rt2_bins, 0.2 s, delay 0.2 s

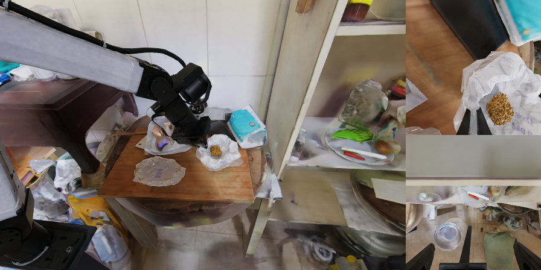R 277 -446 308, 47 0 -88, 0 -100 0, 92. L 282 58 71, 23 -36 -91, -22 -93 31, 6. Camera -90 -5 418, 76 13 -63, 12 -99 -6

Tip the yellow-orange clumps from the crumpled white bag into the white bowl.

0 128 128 128 128 128 128 0 144 142 139 134 126 122 255
